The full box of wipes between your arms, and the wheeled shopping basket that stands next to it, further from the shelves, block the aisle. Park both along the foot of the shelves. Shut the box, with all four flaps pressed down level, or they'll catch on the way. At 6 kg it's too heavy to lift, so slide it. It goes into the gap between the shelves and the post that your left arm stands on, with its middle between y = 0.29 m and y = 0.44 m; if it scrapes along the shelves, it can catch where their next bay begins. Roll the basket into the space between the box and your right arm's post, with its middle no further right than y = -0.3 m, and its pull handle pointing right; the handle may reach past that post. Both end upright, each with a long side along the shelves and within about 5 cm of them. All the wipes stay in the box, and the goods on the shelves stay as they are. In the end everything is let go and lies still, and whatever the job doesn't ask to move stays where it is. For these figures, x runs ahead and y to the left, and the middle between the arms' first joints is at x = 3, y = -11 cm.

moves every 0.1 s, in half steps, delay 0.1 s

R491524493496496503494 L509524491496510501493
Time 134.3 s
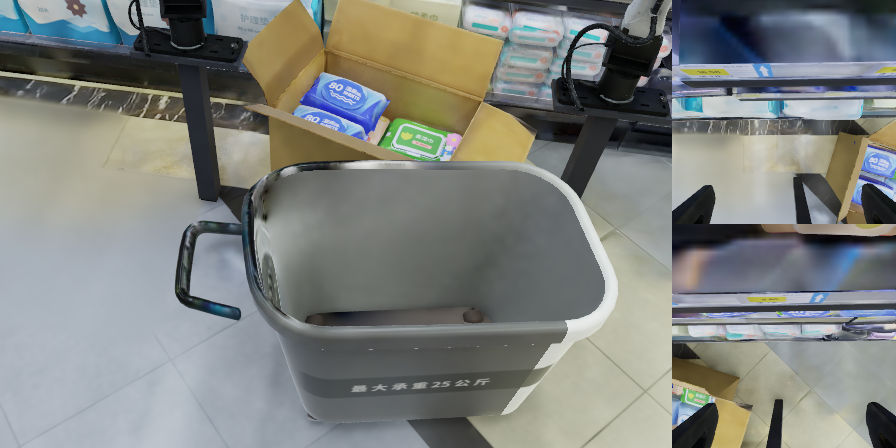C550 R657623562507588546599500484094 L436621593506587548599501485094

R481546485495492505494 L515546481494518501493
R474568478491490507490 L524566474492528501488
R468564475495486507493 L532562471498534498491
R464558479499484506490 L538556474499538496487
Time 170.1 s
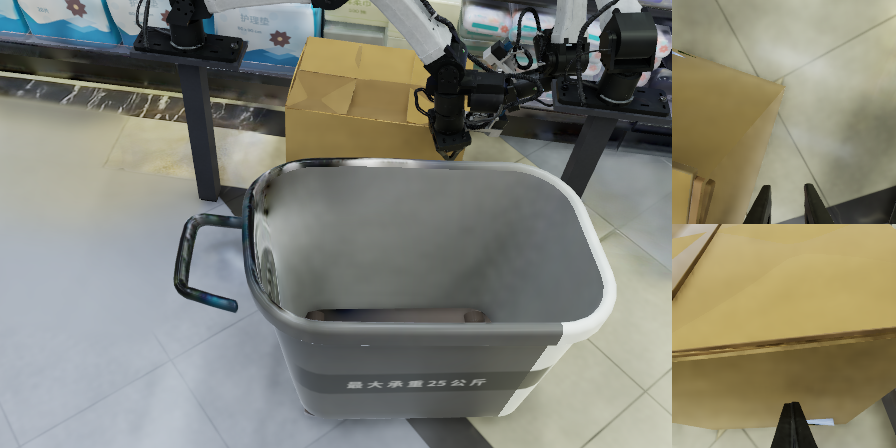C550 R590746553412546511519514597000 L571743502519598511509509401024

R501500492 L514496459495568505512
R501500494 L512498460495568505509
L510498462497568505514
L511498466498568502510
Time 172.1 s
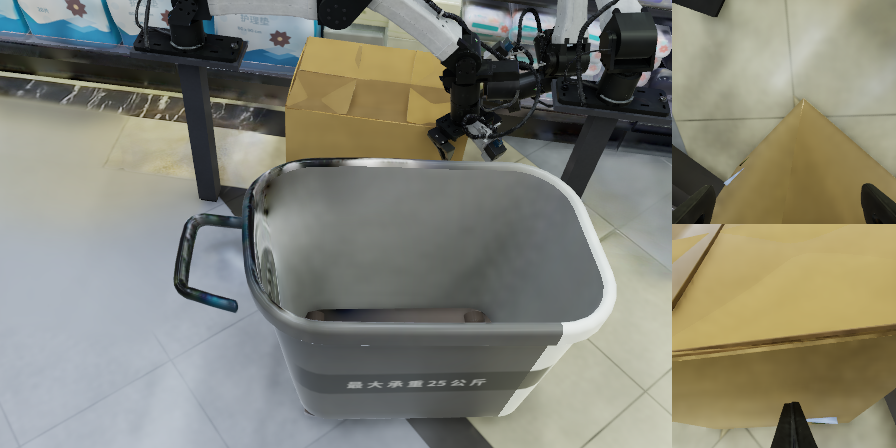C550 R590746552412546510519516597000 L579747509518598501415516450094

L480500491496516513500
L480498487496514511500
L481498483495510509500
L483500482495508507500
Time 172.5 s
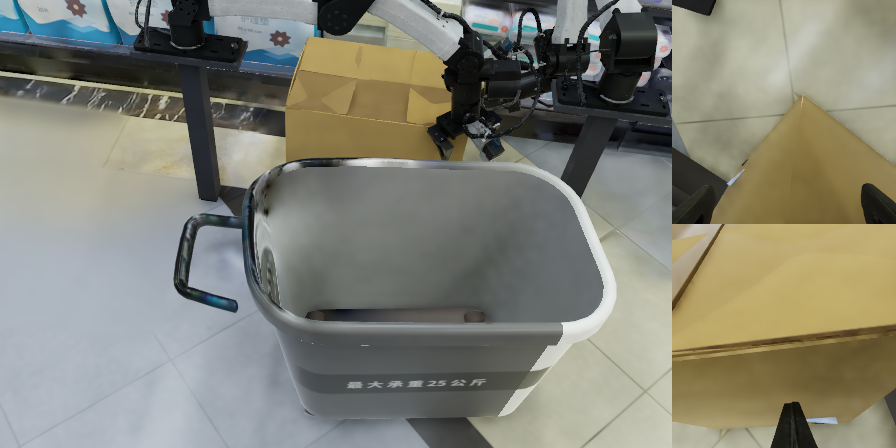C550 R590746552412546510519515597000 L579747510516599501413515453094

L483500482495508507500
L483500482495508507500
L483500484495508507500
L484500486495506507500
L488498488497504505500
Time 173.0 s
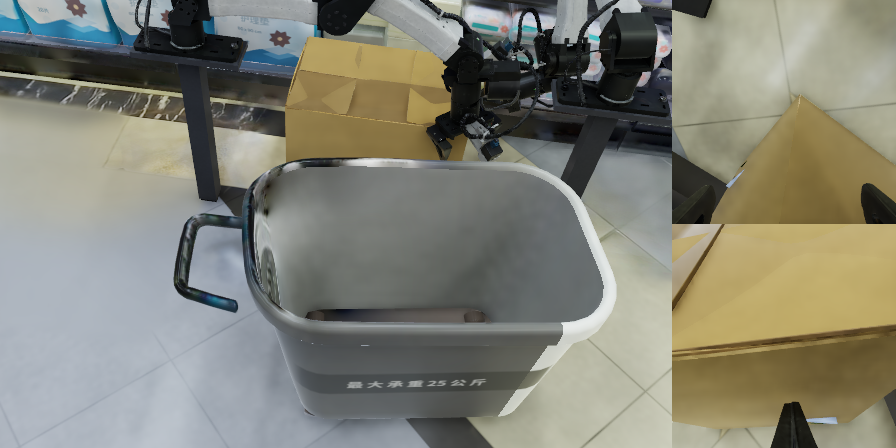C550 R590746552412546510519515597000 L578747509514599500411512455094

L495494491
L501490494
L508486497
L512484498
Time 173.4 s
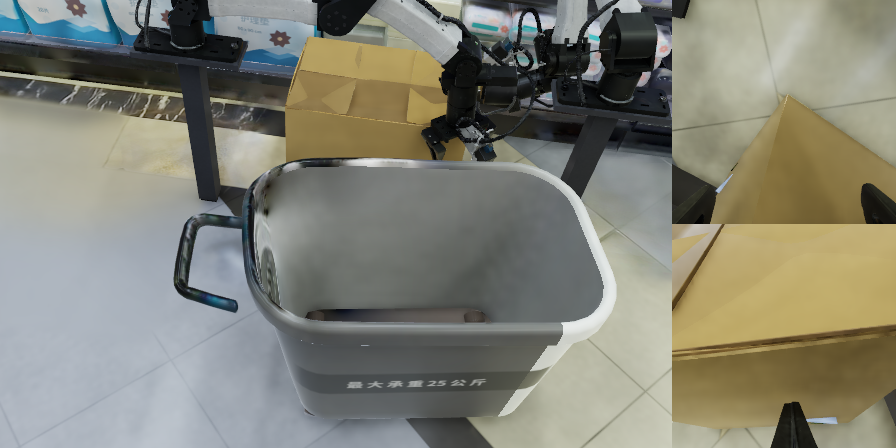C550 R590746552412546510519515597000 L575749508511599499410509457094

L514484500
L512484500
L512484498
L512484500
L512486500
L512488500
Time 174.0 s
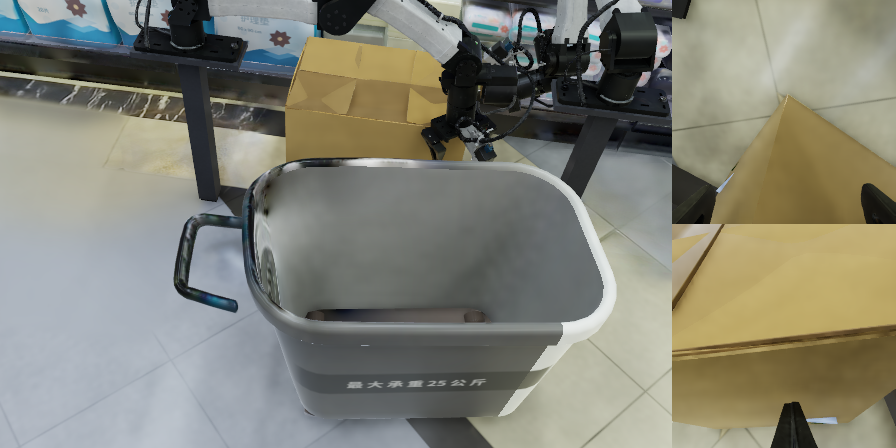C550 R590746552412546510519515597000 L575748508511599499410510457094

L510490500
L508492499
L508492499
L508492499
L506496499
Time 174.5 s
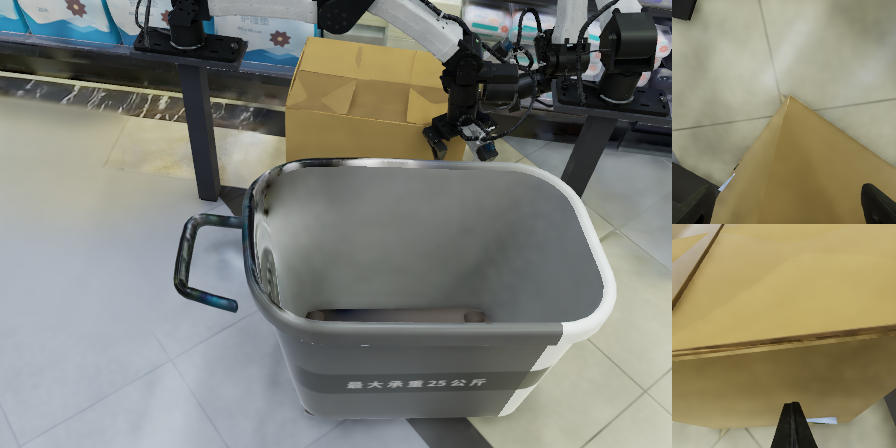C550 R590746552412546510519515597000 L576747508512599499411510456094

L504498499
L504500499
L504500499
L504500499
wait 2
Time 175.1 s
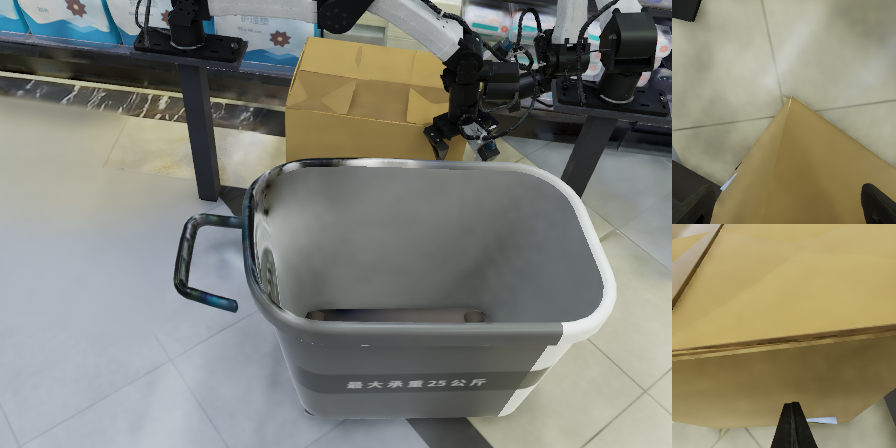C550 R590746552412546510519515597000 L576747508513599499411511456094

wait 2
R488500500501500506500 L490504516
R475498498502498512500 L478508530
R472490502506496515500 L457514535502498510500
R470484503509492519500 L449516534502494516500
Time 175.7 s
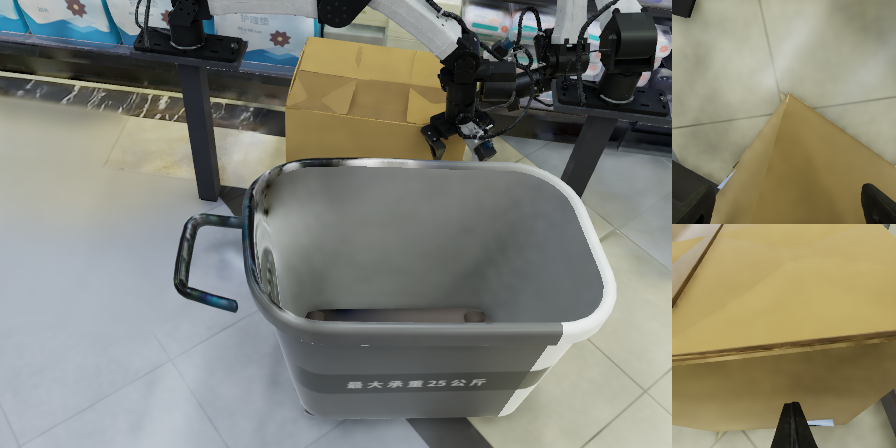C550 R589746553411545511519514597000 L575746509513599498411511456094

R471474509513490520500 L426526534505492530500
R472470513516488522500 L404536533508490539500
R472468513516486522500 L386538538509488547500
R468460513520484525500 L367540541511486555500
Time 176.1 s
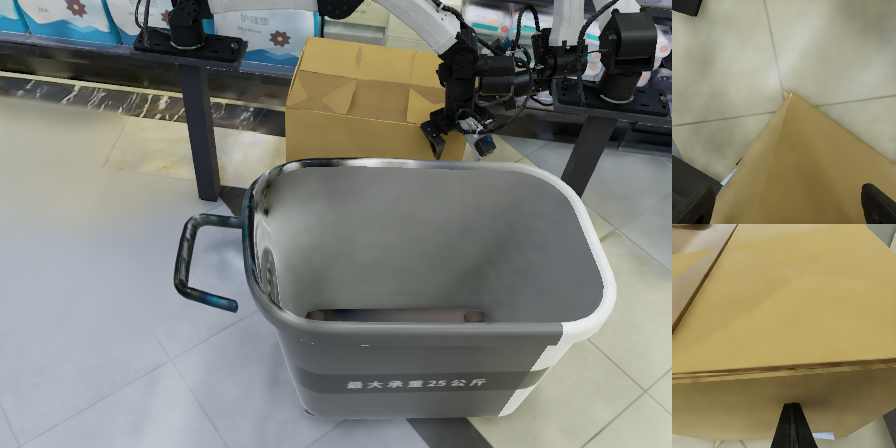C550 R587744553410542511518512598000 L575746510514599498411512456094

R462462514520484525500 L361540542511486557500
R462462514520484525500 L361540542511486557500
R464462514520484525500 L363540542511486557500
R463462512520484525500 L363540542511486557500
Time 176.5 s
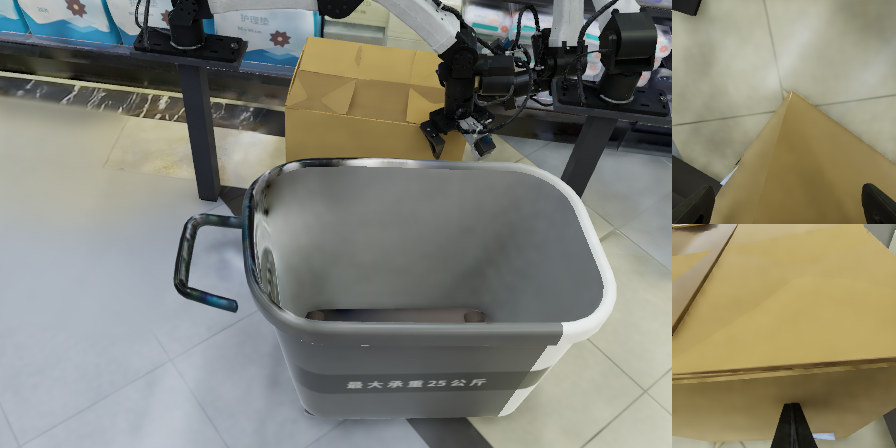C550 R587744554410541512518513597000 L575746510514599498411511456094

R463462512520482525500 L365540541511486557500
R463462512520482523500 L365540541511486557500
R463464512520482523500 L365540541511486557500
R463464512522482523500 L364540539511486557500
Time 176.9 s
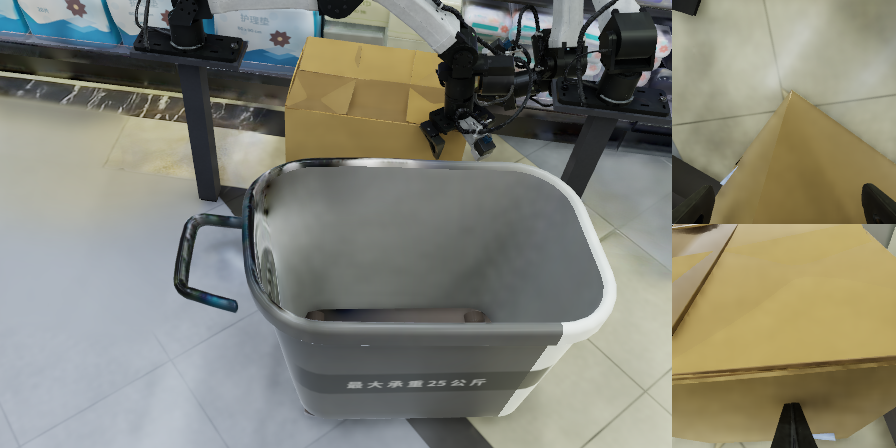C550 R587744554410541512519513597000 L575745510514599498411511456094

R463462512522482523500 L365540541511486557500
R463462512522482523500 L365540541511486557500
R463462512522482523500 L365540541511486557500
R465464511522482523500 L365540541511486557500
R463464512522482523500 L365540541511486557500
R463464512522482523500 L365540541511486557500
R500500500500500500500 L500500500500500500500
hold
L496502503
R497498505 L497502505
R509504495498498500500 L489510508503498504500
R522508484493496497500 L481516509505498505500
R507510481494496499500 L481518509505498505500
R490510485 L481518509505498505500
R475492496505492507500 L460520514506496515500
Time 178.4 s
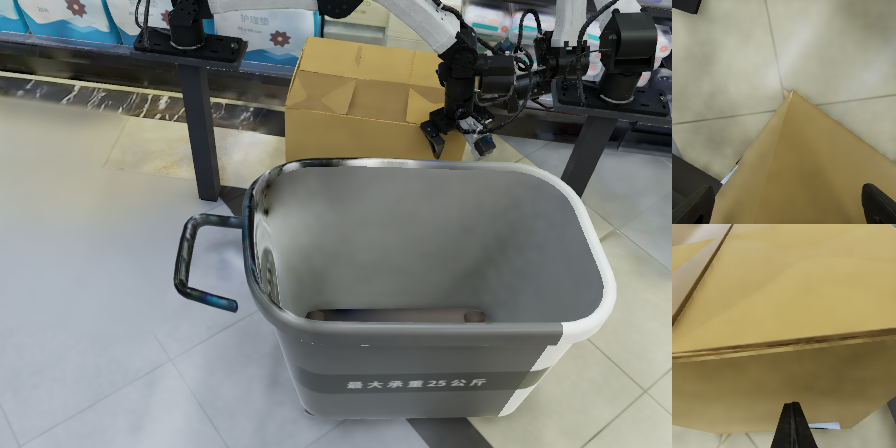C550 R589746552410543510518515597000 L575746511514599499411512455094

R470480505512490512500 L437526522508494525500
R471470511517488516500 L413528528509492535500
R472462516519488519500 L392532533513490543500
R469452519524484525500 L374532538514488552500
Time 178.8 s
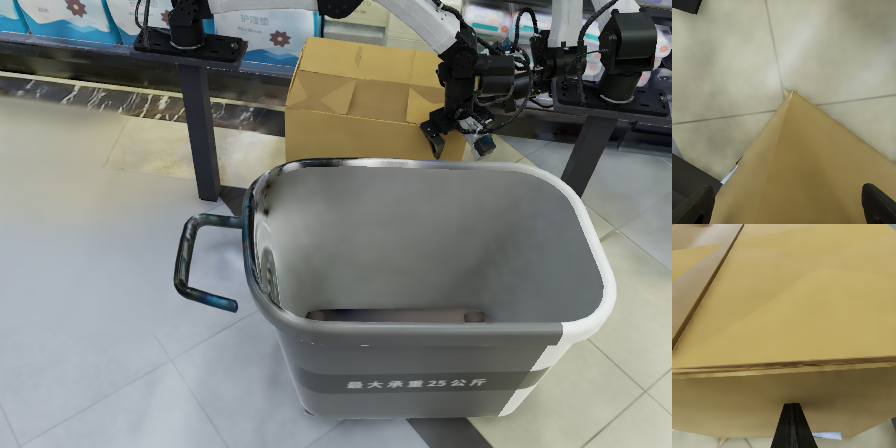C550 R587745552410542509516513598000 L575746511514599499411512455094

R463442522529480528500 L355534543515486560500
R463444520527480528500 L355536543515486560500
R464444516527482528500 L357534542515486560500
R464444516527482528500 L357534542515486560500
R464444516526482526500 L357534541515486560500
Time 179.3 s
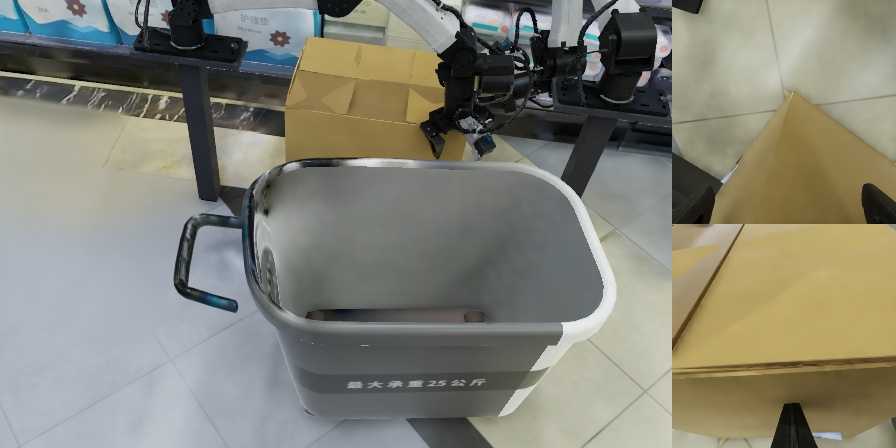C550 R587745552410542509516513598000 L575745511514599499412512455094

R464446516526480526500 L357536541515486560500
R466446513524480527500 L358536540515486558500
R466446513524482527500 L358536540515486558500
R466446513524482527500 L358536540515486558500
R466446513524482527500 L358536540515486558500
R466446513524480527500 L358536540515486558500
R466446513524480527500 L358536540515486558500
R466446513524482527500 L358536540515486558500
R466446513524482527500 L358536540515486558500
R500500500500500500500 L500500500500500500500
hold
R499498504 L496502503
R497498505 L494502503
R499498504498502502500 L502506502
R500498502492506503500 L508510499501500504500
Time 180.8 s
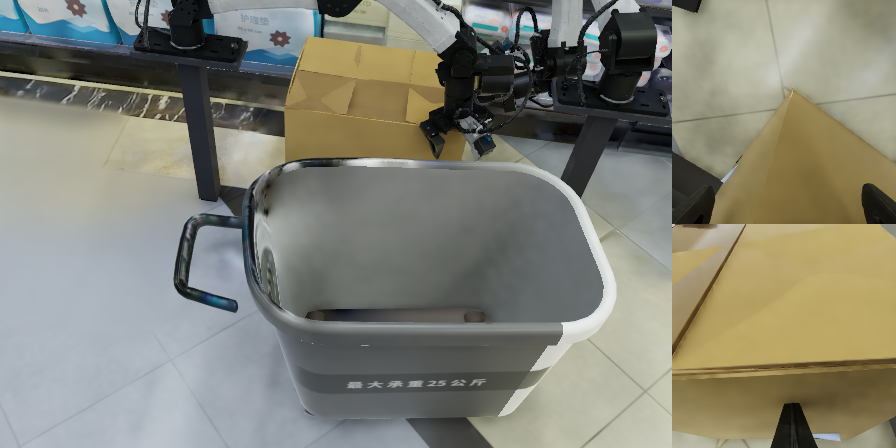C550 R587744552410542509516512598000 L575745511514599499412512455094

R500498502492504503500 L504518499
R500498502494504503500 L478550501502500512500
R498498500 L438580508504500524500
R496498501 L429584509504500526500
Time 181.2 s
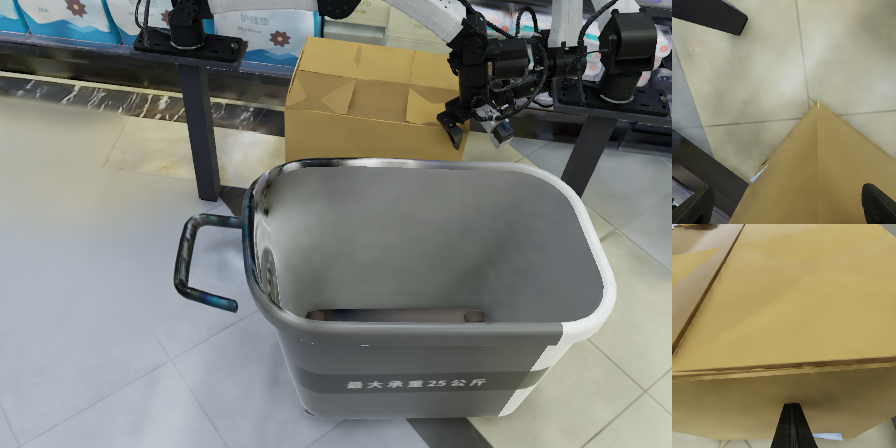C550 R587744552410542509517514598000 L583738510522597498413519455094

R492492503501500506500 L421582512503498530500
R491488507505498507500 L419576515505498530500
R484476513512494512500 L422560518505496532500
R476464518519490517500 L410560522508494535500
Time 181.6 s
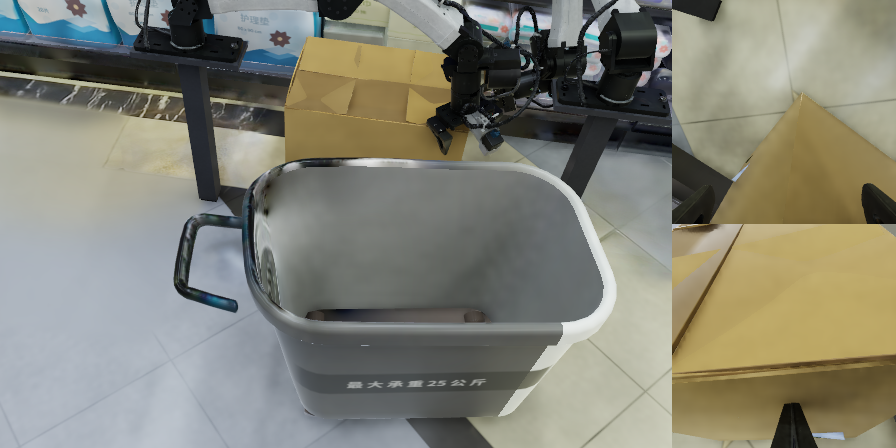C550 R587744552410542509517516597000 L577743511514599499412512455094

R471452521526486522500 L407554527508492539500
R465440524531482528500 L401554528508492541500
R461432524535478531500 L403550527510492539500
R457424523537474533500 L393548529511492545500
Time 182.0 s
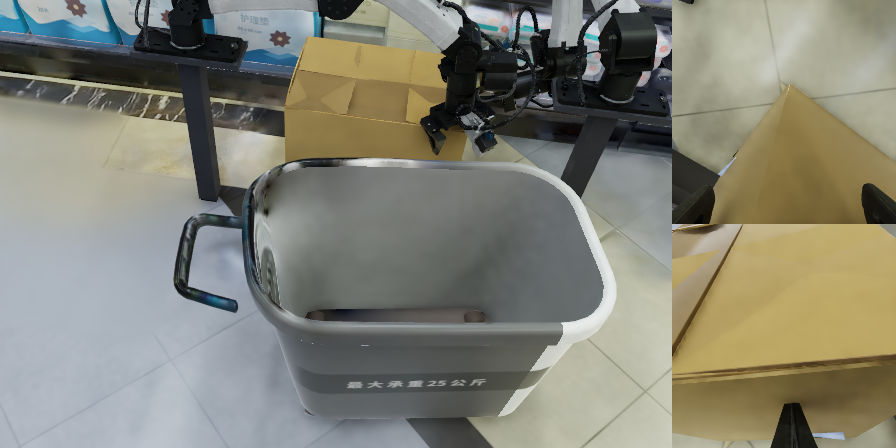C550 R587744552410542510518516597000 L574743512510599500412509453094

R453426523538474535500 L387548530509492547500
R449428524538474535500 L381548531510492549500
R443430525538474537500 L375546532510492553500
R439432526538472539500 L367546533511490555500
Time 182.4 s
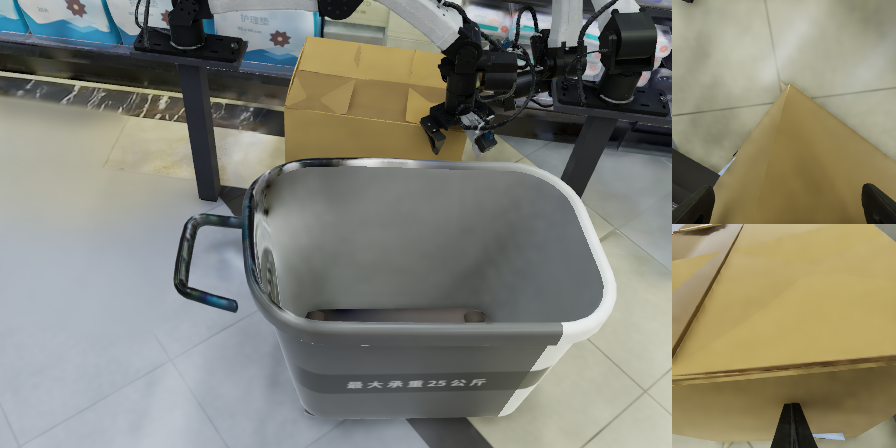C550 R586744552409541510518516597000 L574743512510600501412509453094

R437436524538470539500 L363544531509492557500
R439442522536468539500 L361544530509492559500
R440448517534468537500 L358542526507494560500
R442454515532468536500 L358540524507494560500
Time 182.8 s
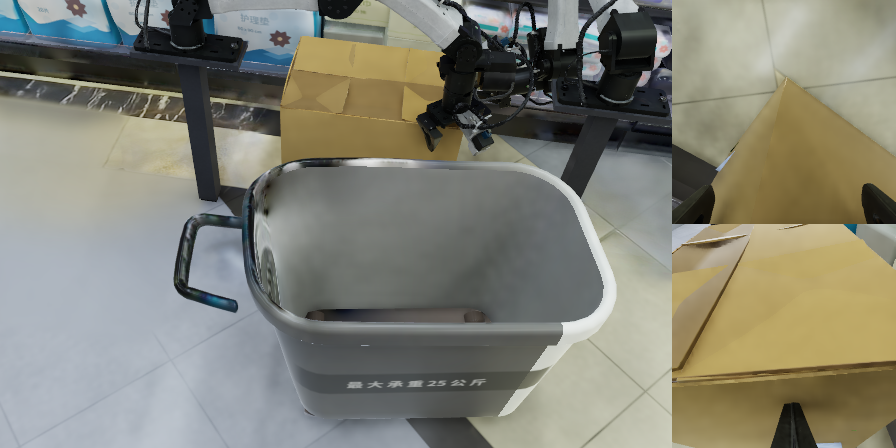C550 R583742555406533509514513598000 L571743514505600504413506452094

R443458511530468534500 L358540522508494562500
R500500500500500500500 L500500500500500500500
R500500500500500500500
R509496495 L500504500
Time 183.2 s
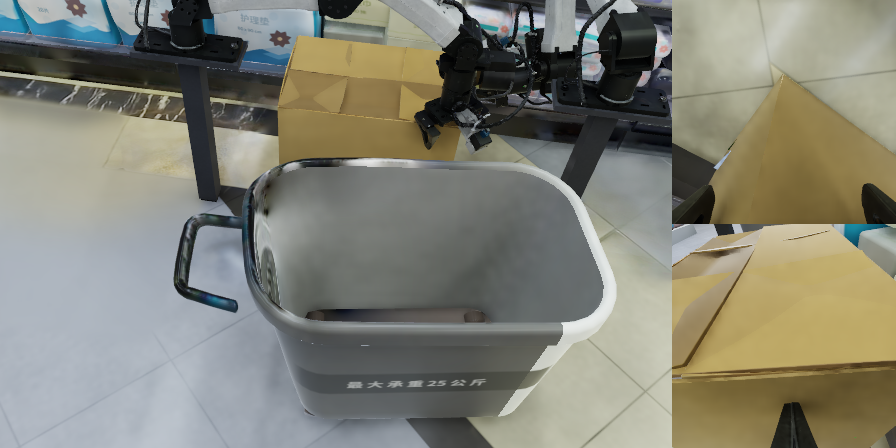C550 R582742556405530507512513598000 L570743515503600504413505451094

R508496497 L498504500
R506496497 L498504500
R504496501 L496506501
R505496503 L496506501
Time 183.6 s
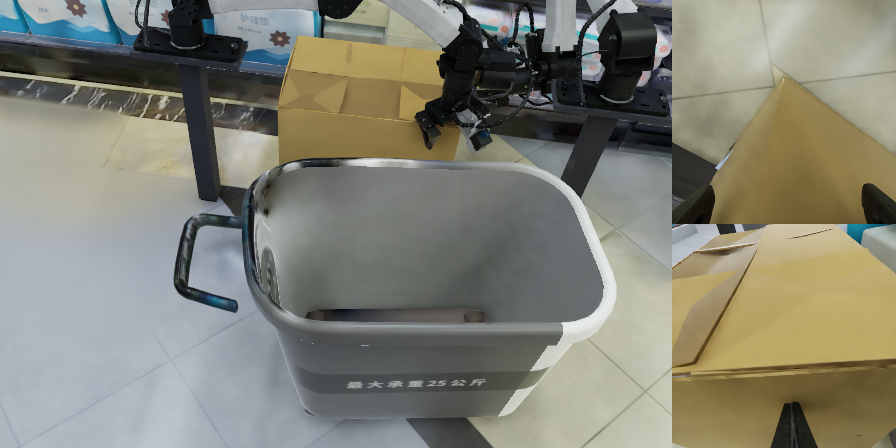C550 R582742555405531507511513598000 L570743515504600504413505451094

R505496503 L496506501
R503496504 L494506501
R503498504 L494506501
L492506499
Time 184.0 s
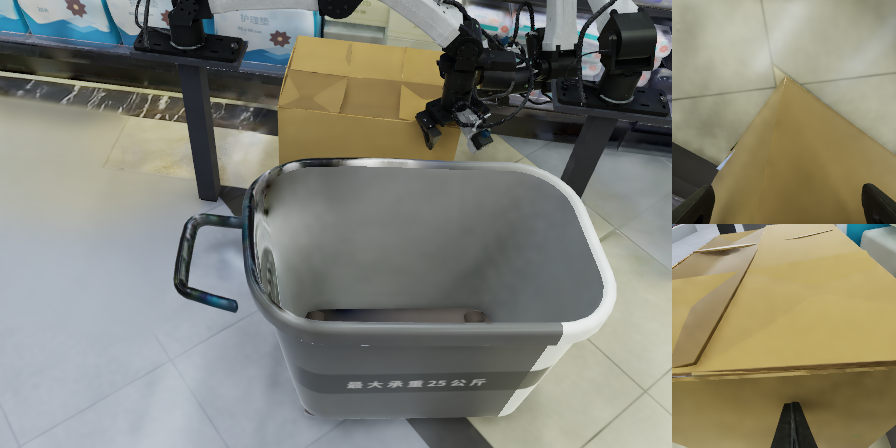C550 R582741555405531507511512599000 L571743515505600504413506451094

L494504499
L494504501
hold
hold
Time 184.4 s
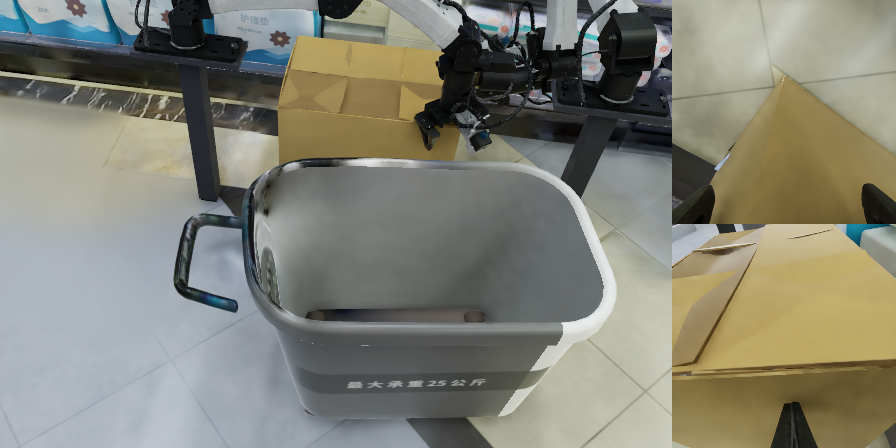C550 R583741555405531507512512599000 L570744515504600504413506451094

R501508494498500500500 L507506493498502500500
R502518486494500501500 L516512485496502499500
R499526480492500499500 L514526488491504497500
R496536472492500499500 L495558491490506504500
R492534475492500499500 L463576496492506511500
R489528481494500501500 L460570500494504513500
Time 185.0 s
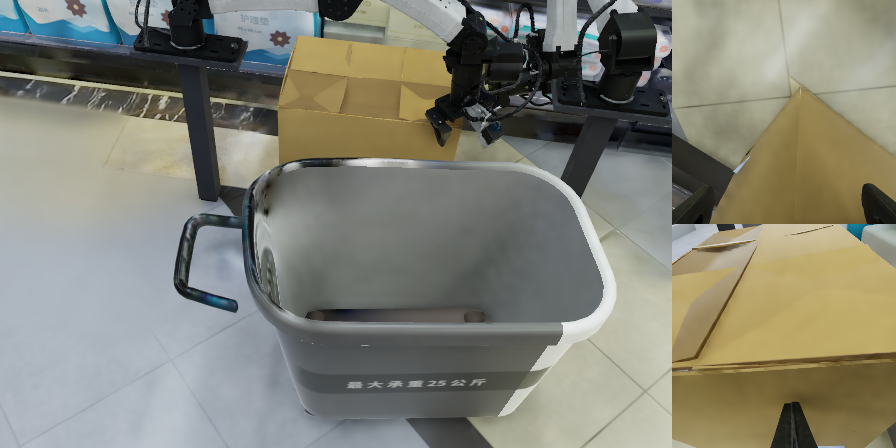C550 R583744553406532507512515598000 L575741514510599502413510452094

R483512495501498504500 L450562504497502517500
R479504497505494505500 L452546503497500519500
R477500495507492509500 L438540508498498525500
R475494496510488511500 L421538510501494532500
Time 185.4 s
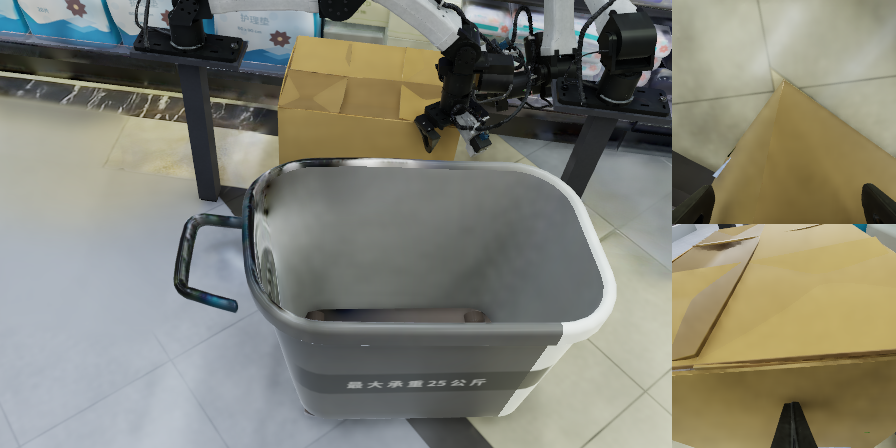C550 R582743553405532506511514598000 L571746515505600502413505452094

R473486494512486512500 L401540515502492542500
R467480495517482516500 L382542520504492550500
R465482495515480518500 L375540519504492554500
R461484496515480520500 L370538520505492556500
R457488499516476524500 L364536521505492560500
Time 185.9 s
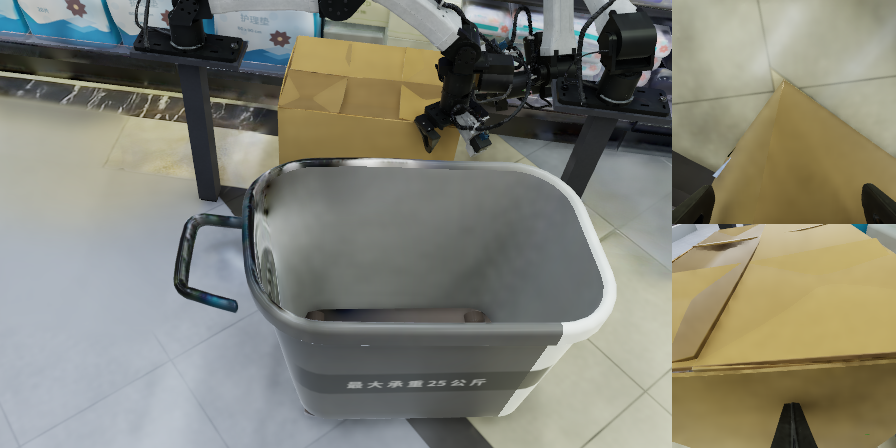C550 R582743553405531506511514598000 L570746515505600502413505452094

R453490499514474526500 L358536522506492562500
R457490497514476522500 L361536520505492560500
R457492495513478518500 L359536520505492560500
R457494495513478516500 L357534518506492562500
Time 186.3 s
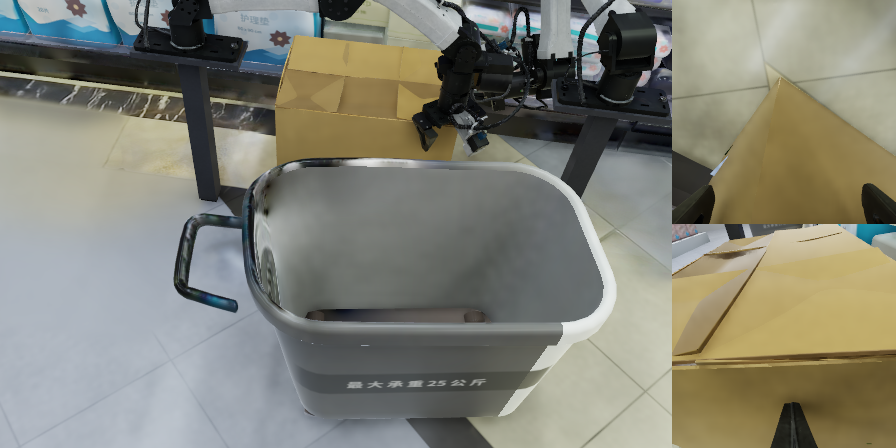C550 R580743554403525503506514599000 L569745515501600502413502451094

R457494495513480516500 L359534518505492560500
R455494495512480514500 L355532518506492562500
R458494492514482512500 L359532516503492560500
R456496493514482512500 L355530516504492562500
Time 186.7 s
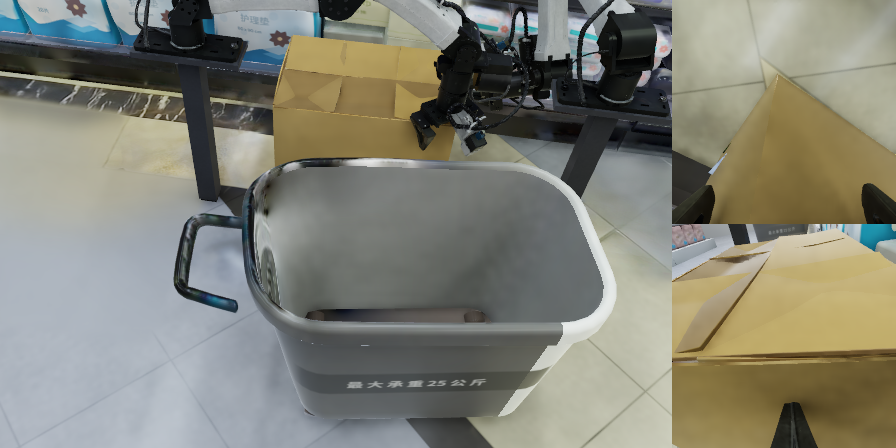C550 R578743555402522500503514599000 L567745516499600503413501451094

R458496492514482510500 L358530514504492562500
R456496493514482510500 L353526515504492564500
R458496490512482510500 L356526514504492562500
R456496491511482508500 L355522515504492564500
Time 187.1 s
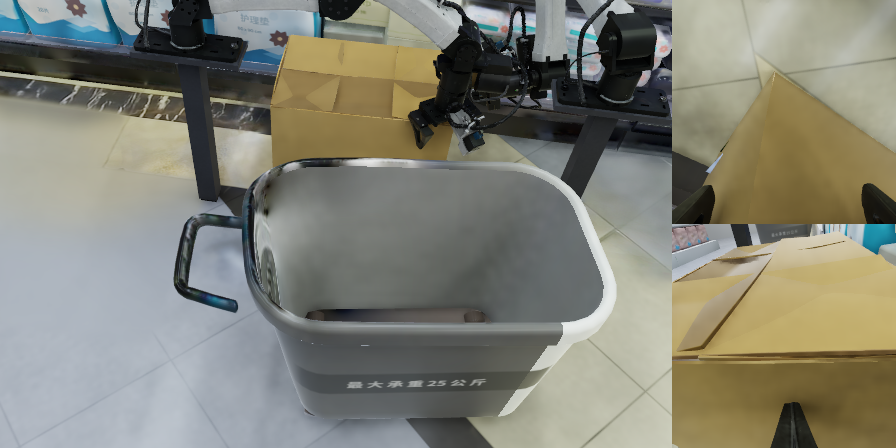C550 R577743555402521499502513599000 L565745516496600504413498451094

R460496490511484508500 L356522514504494562500
R456496491511482508500 L353522515504494562500
R458496490511484508500 L356522514506492562500
R454496491511482508500 L353520515506492562500
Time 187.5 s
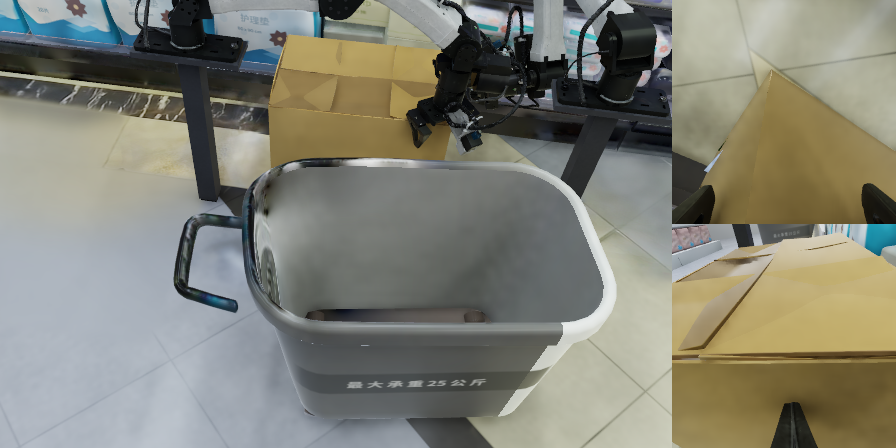C550 R576743556402520498500513599000 L564745517494600504413496451094

R452496491511482508500 L353520515505492560500
R456496491511482508500 L355522515505492560500
R454496491511484508500 L354522513503492558500
R454498491511484506500 L356524512503494556500
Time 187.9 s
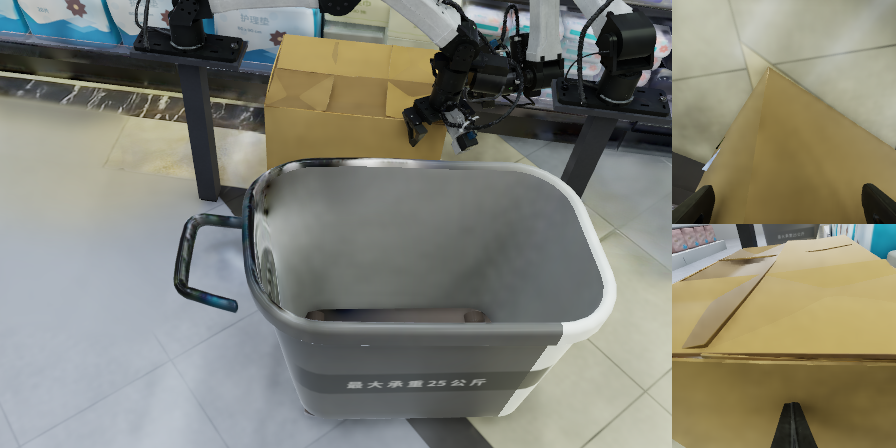C550 R574743556402520496498512599000 L561745517492600505413495451094

R456498491511484506500 L358524512503494556500
R454498493511484508500 L356524510503492556500
R452498493511486506500 L356524510503492556500
R454498493509486507500 L358524510503492556500
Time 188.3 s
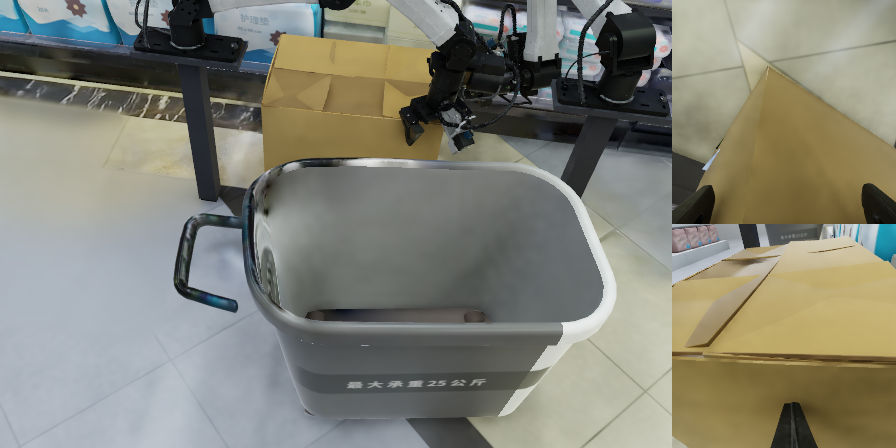C550 R572743556402519494496511599000 L559744517492600505412495452094

R452498493511486506500 L358524510503492556500
R452498493511486506500 L356526510502492554500
R449496496511486506500 L354526511502492554500
R453498495511486506500 L358526510502492554500
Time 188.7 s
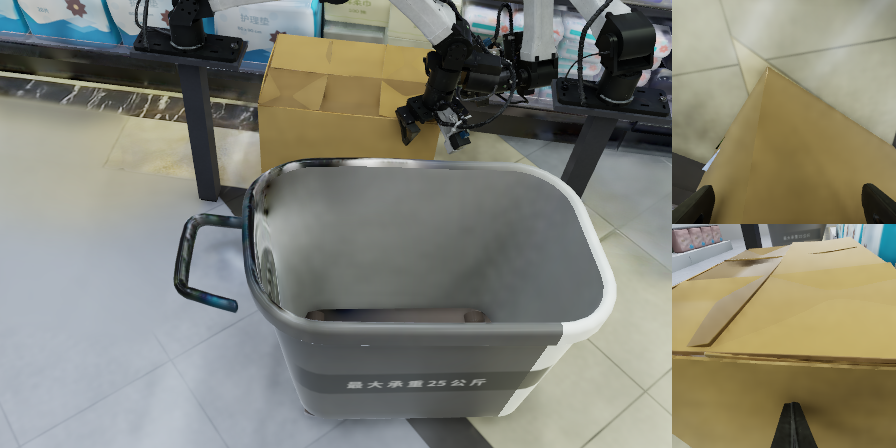C550 R570743556402519492494511599000 L557744517492600505412495452094

R453498495511486506500 L358526508502492554500
R451498496511486506500 L358526510502492554500
R447496496511486506500 L354526509504494554500
R451498496511488506500 L356526508503492556500
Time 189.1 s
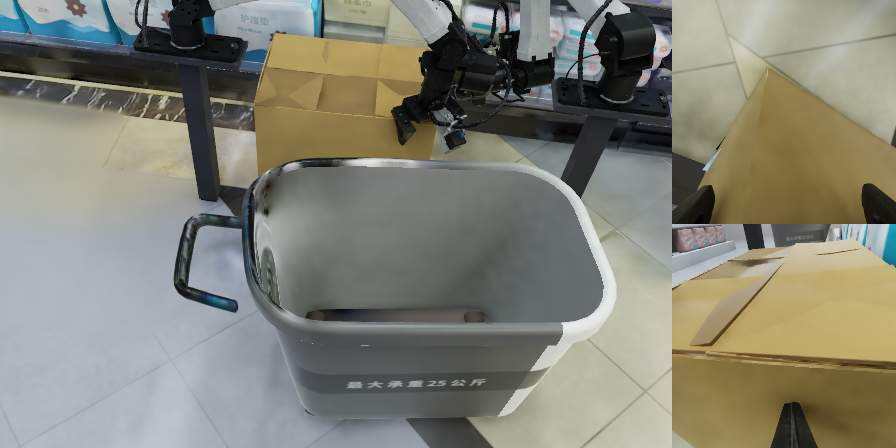C550 R568743557402519491492510599000 L555744518492600505412495452094

R449498496511488506500 L356526508502492554500
R449498496511488506500 L358524508502494554500
R445496496511488506500 L355524506502494552500
R443496497511488506500 L353524507502494554500
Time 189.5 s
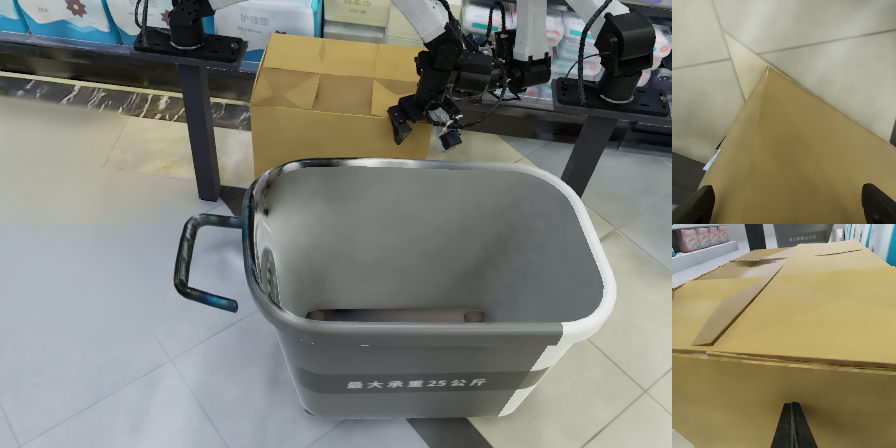C550 R566742557402518489491510599000 L553745518492600505412495453094

R449498496511488506500 L357524506502492554500
R449496496513488506500 L359524506502492554500
R449496496513488508500 L357524504502494552500
R445496498513488508500 L355524504502494552500
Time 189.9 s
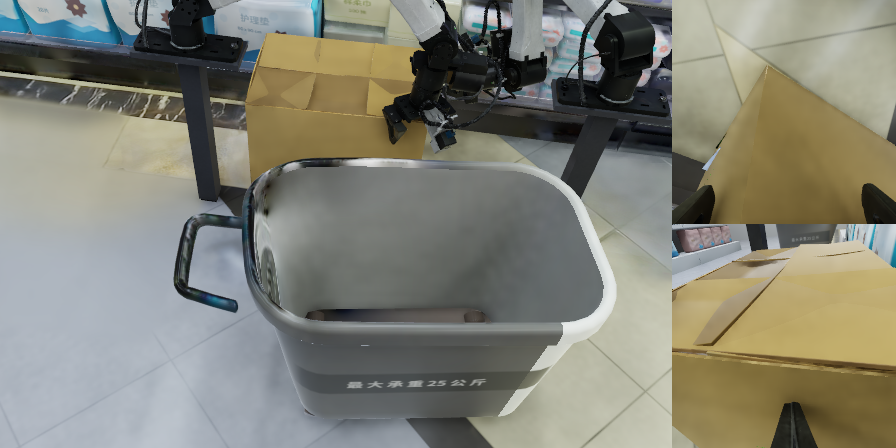C550 R564742558402518488489510599000 L551745518491599506412495453094

R441496499513488508500 L355522504502494552500
R441496497513488508500 L353522505502494552500
R441496497513490508500 L353524505500494553500
R443496497511490506500 L357522502500494551500
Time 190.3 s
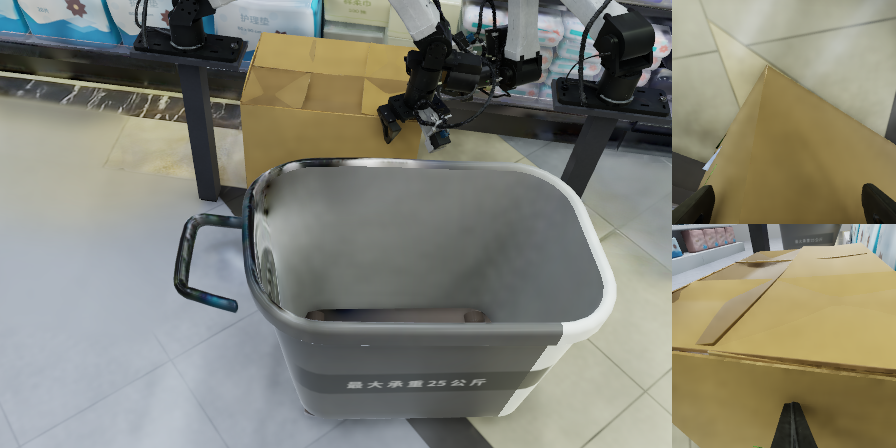C550 R561742558403517486487509599000 L548745518491599506412495453094

R443496497511490506500 L359520502500494551500
R441496497513490508500 L359520502500494551500
R439496497513490508500 L357520502500494553500
R439496497513490508500 L357520502502494552500
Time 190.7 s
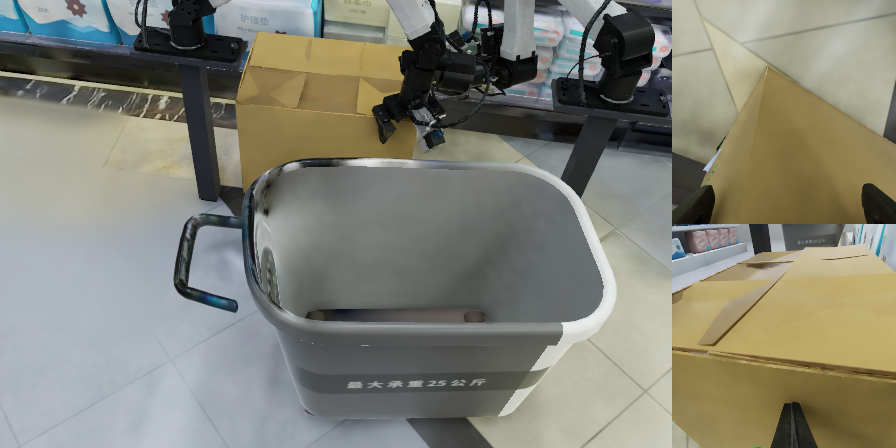C550 R558742559403517484485509599000 L545745519491599506412495453094

R441494495513492508500 L359520502500494551500
R441494495513492508500 L359518502500494551500
R457504482505490505500 L392522495498498539500
R473514472498488502500 L425524489494500527500
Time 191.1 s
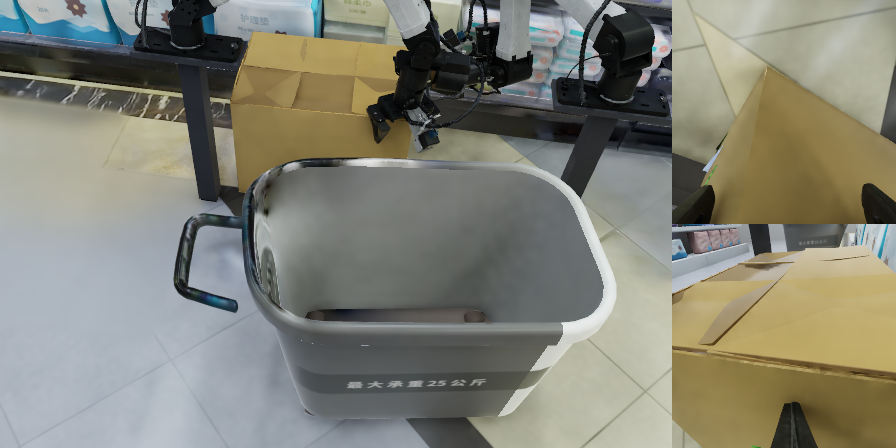C550 R556742559403516483485509598000 L543745519491599506412495454094

R486524460492488501500 L455524483493502517500
R496532450484486499500 L479524479491506507500
R506532448484486499500 L504522473495502505500
R516530449486488500500 L528518471498498502500
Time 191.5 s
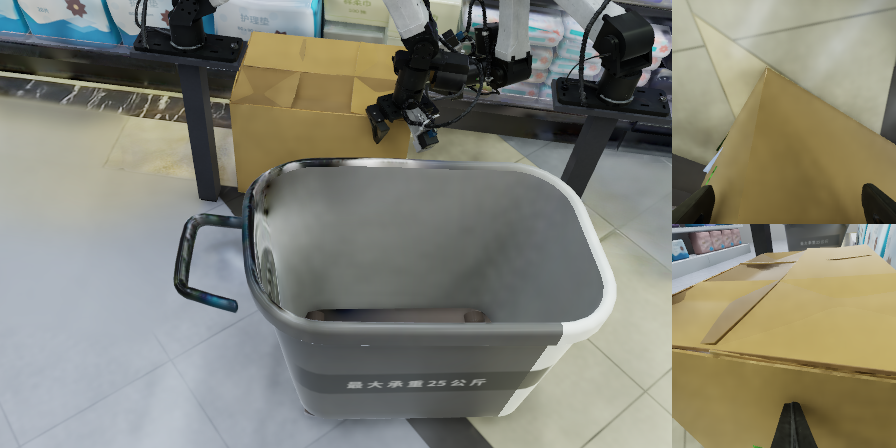C550 R556742558403516481483511598000 L543745518492600505412495454094

R526528472487500496500 L556516469502494502500
R532528487488512490500 L560520466507492503500
R532528509492524485500 L545526475511488508500
R527524532495534481500 L528532486518484511500
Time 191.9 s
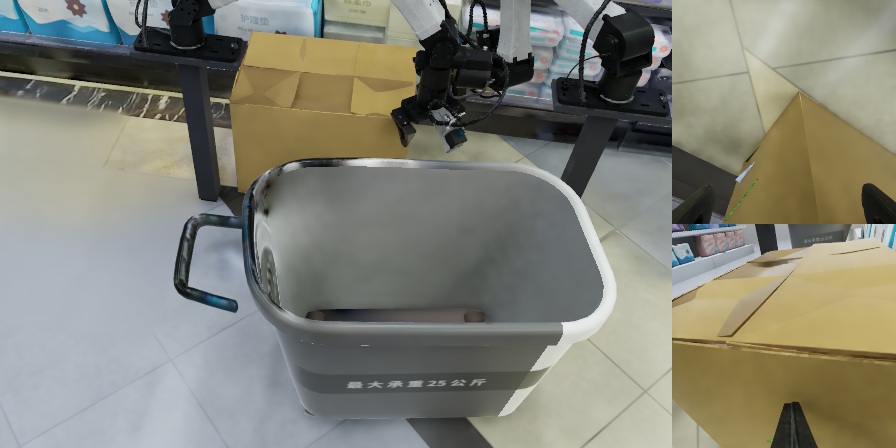C550 R559744556403518483486516598000 L561742513503600504413505451094

R518518554499540480500 L509534509528478508483
R514508563501542480500 L496536529535470503483
R505500556502532488500 L480538544540466498476
R501494542503522493500 L484540551541464492484
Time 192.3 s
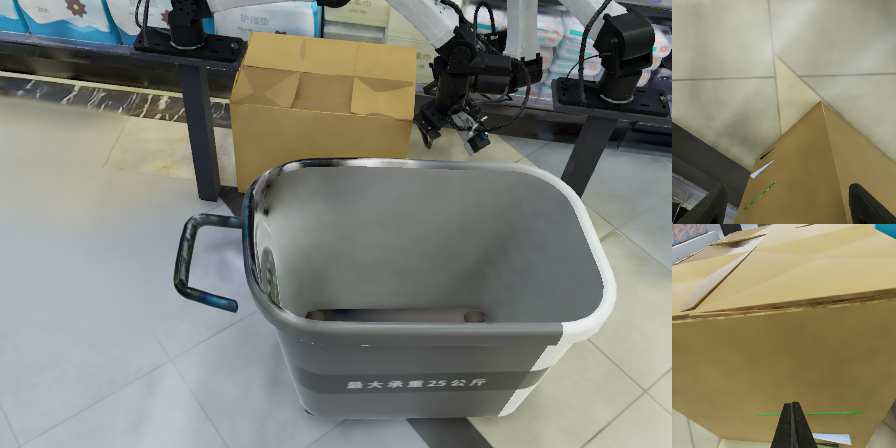C550 R562747561404529500505518598000 L567741515506598516420515442070

R498494527504512499500 L488540554543464487477
R497494519502508502500 L492538554544464483485
R497492517502506502500 L502530554545464477479
R496490515503504504500 L500534555545464475486
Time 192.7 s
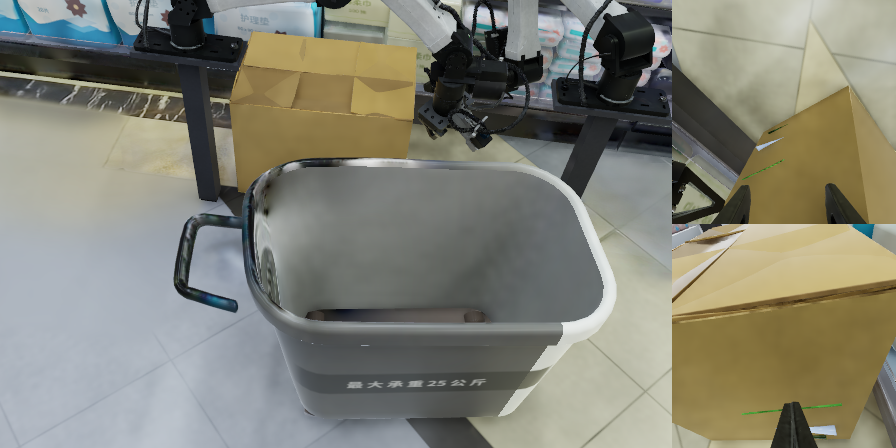C550 R562747563405531503509518598000 L568741522510593535433532433042

R496490513505504503500 L492538556547464477482
R496490511505502503500 L487542559547464477489
R497492507 L481544562547464478486
R498496502 L479540562547464477491
